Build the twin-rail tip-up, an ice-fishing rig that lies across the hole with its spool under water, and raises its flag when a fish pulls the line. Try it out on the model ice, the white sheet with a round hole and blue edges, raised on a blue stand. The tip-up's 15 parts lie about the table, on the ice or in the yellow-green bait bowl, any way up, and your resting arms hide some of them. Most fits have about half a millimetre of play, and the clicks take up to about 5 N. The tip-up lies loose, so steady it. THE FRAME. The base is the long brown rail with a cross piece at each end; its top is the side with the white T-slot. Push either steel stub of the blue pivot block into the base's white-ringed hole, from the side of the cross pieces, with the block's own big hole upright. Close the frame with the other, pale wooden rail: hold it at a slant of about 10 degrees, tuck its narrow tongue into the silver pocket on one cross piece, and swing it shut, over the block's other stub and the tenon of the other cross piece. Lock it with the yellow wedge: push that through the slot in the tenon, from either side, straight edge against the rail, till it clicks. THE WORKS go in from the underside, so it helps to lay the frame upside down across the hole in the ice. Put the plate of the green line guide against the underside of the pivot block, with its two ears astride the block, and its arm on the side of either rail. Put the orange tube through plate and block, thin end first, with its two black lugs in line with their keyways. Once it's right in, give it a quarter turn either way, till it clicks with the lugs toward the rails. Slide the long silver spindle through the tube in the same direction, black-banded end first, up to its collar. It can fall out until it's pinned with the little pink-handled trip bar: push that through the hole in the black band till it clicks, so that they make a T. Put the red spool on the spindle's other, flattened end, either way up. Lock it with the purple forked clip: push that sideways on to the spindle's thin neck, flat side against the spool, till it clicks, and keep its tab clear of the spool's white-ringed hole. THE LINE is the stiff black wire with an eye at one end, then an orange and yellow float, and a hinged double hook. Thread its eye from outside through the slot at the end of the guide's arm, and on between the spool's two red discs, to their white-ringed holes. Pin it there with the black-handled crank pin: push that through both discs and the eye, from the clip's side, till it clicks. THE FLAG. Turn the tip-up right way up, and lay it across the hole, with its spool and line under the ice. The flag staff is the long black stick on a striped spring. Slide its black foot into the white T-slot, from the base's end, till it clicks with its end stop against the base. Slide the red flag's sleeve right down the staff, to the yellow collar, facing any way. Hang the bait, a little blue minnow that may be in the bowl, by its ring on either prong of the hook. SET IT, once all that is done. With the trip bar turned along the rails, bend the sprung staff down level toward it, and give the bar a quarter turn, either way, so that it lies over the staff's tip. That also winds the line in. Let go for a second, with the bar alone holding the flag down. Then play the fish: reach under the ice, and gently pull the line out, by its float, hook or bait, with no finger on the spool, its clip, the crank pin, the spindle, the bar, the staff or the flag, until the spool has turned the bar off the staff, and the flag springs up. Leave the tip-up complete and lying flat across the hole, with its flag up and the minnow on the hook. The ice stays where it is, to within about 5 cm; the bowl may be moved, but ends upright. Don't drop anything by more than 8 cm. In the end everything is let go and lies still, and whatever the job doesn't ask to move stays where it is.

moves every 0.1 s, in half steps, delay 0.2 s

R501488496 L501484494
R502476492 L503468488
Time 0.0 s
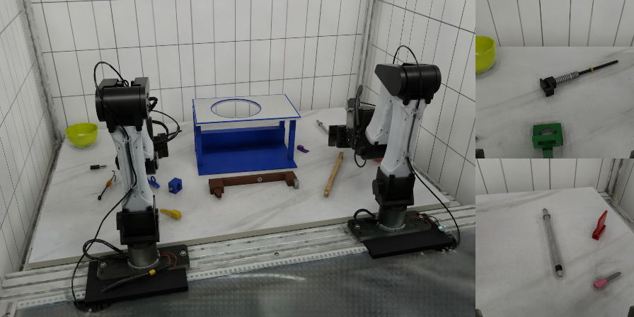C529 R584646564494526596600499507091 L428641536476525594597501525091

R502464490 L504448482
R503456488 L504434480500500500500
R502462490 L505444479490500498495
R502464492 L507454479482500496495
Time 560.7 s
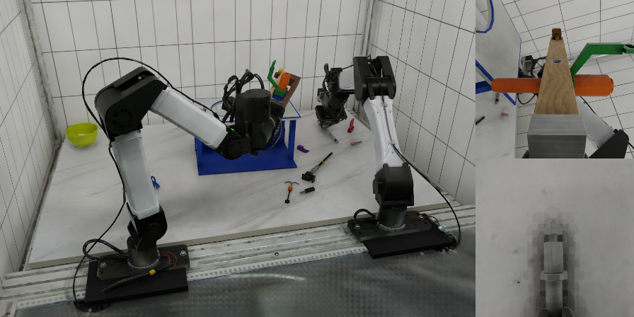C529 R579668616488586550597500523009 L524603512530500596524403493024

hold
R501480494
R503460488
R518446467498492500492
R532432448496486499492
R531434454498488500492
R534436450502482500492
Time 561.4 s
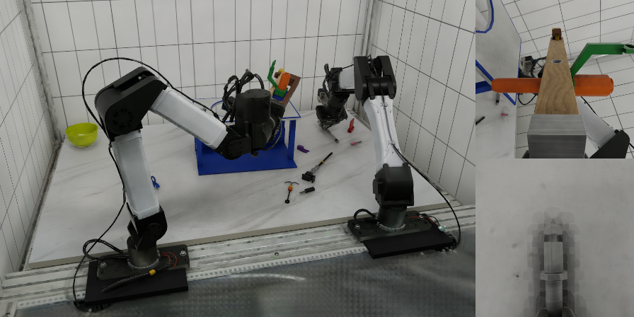C529 R581667612489588546597500524009 L524603512529500596524403493024

R531446443504476501492
R530456429502470500492
R530452429506468501492
R528450430507468504492
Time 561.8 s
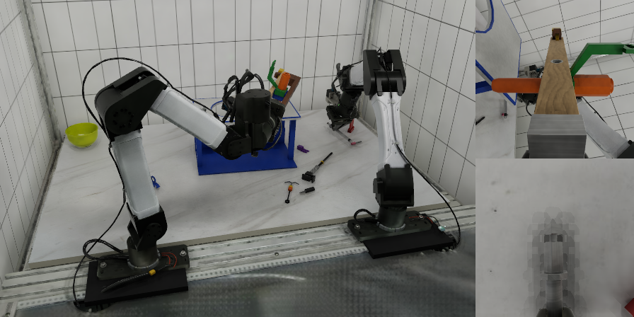C529 R588665602488591541595499530009 L524603512529500596524403493024

R522450431509466504492
R515454432511466505492
R512458427513466505492
R507462434513468507492
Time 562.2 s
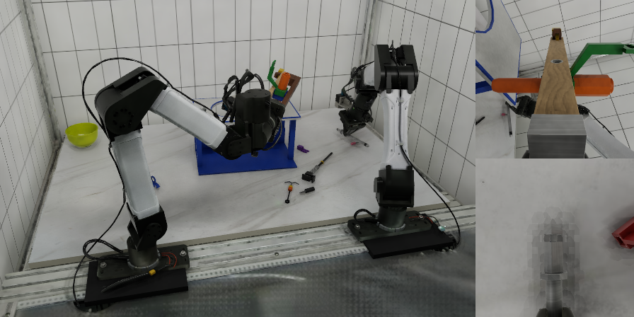C529 R595664589483592537591500541009 L524603512529500596524403493024

R504462435515468507492
R502464435517468508492
R499468432517468508492
R495470429517468508492
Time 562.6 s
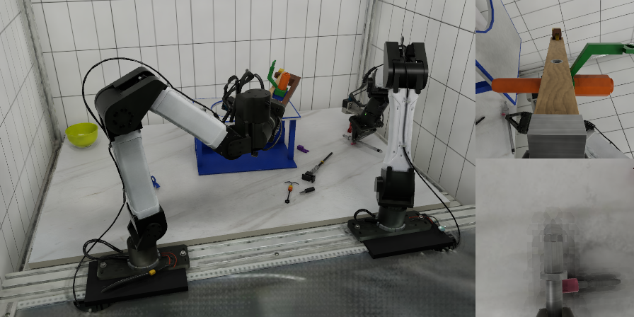C529 R599663576477591534586502551009 L524603512529500596524403493024

R493472431519470508492
R490474434519470508492
R488482446519474508492
R486488462519478508492
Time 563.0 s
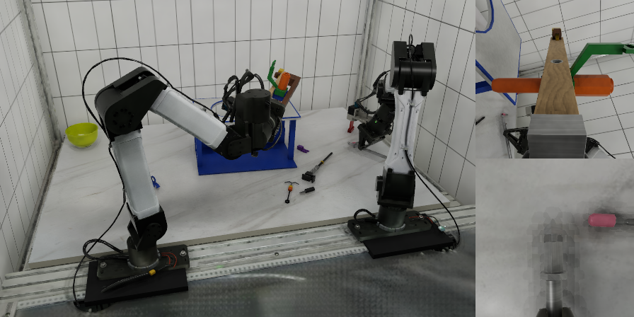C529 R601664564473591532580503559009 L524603512529500596524403493024

R484492470517480508492
R484490478517484508492
R485488493517488506492
R487488501517490506492
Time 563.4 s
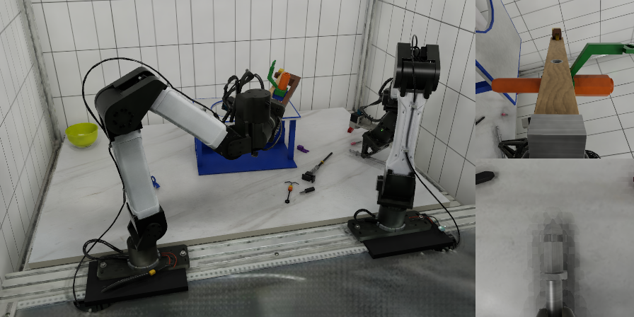C529 R601666555468590531575504566009 L524603512529500596524403493024

R488490508515492505492
R488492508513494507492
R487498503511494507492
R488504499508494508492
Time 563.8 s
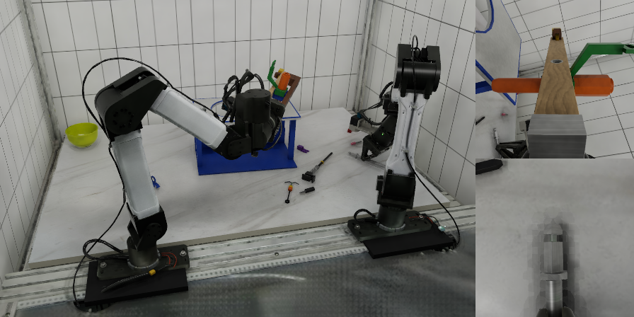C529 R601667555468588534574501568009 L524603512529500596524403493024

R488504497506496508492
R489504495503496507492
R489502493503496507492
R489502493501496506492
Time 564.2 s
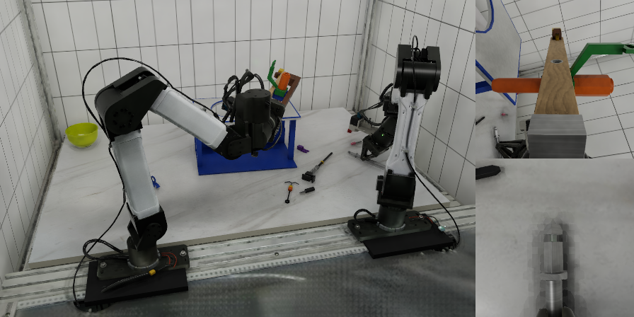C529 R600668556467587536573499568009 L524603512529500596524403493024

R489502493501496506492
R489502493501496506492
R489502493501496506492
R490502492501498506492
R490502492
R492502492
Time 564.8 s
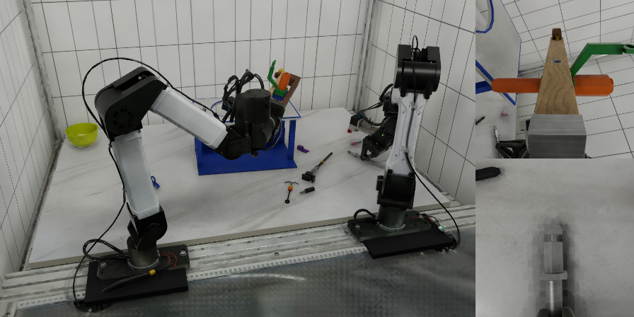C529 R600668556466587537573499569009 L524603512529500596524403493024

R492502492
R492502492
R492502492
R492502492
R492502492
R494502490
R494502490
R494502490498498502514
R494502492498498502514
R494502490498498502512
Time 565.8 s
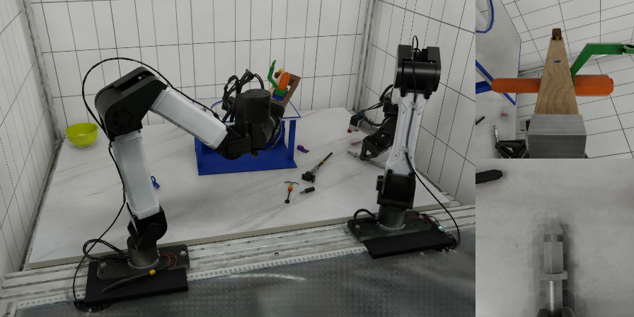C529 R600668557465586537573499569011 L524603512529500596524403493024

R498502491
R498502491
R498502491
R496502491
R498502491
R504488484
R511474480
R514458474
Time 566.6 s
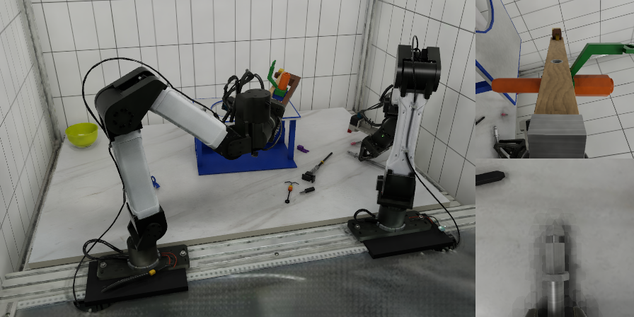C529 R600668556465586537572499569022 L524603512529500596524403493024

R518444475
R518434482
R519430488506498499500
R513442499506498499500
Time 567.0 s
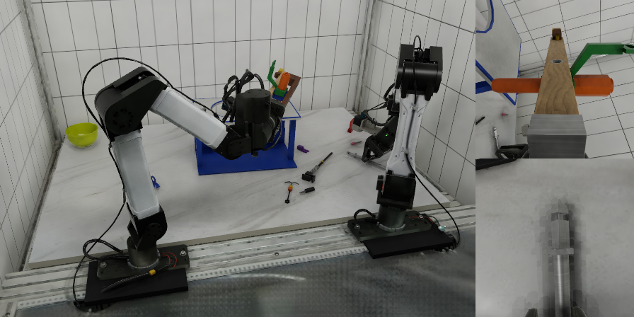C529 R601665551464587534572503569022 L524603512529500596524403493024

R507456506508498500500
R502468509506498499500
R504470511508498500500
R505470515509498498500
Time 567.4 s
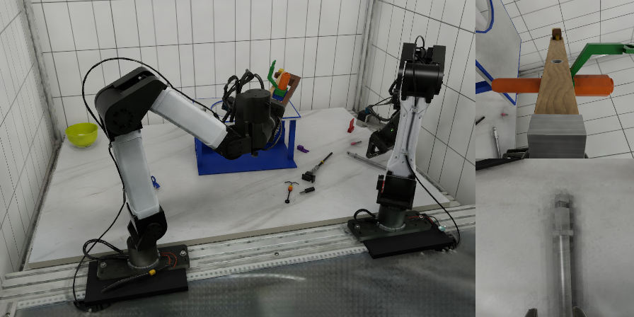C529 R603661549464587533572504569022 L524603512529500596524403493024

R505468515511500498500
R506468518511500498500
R506470518511500498500
R506468518511500498500
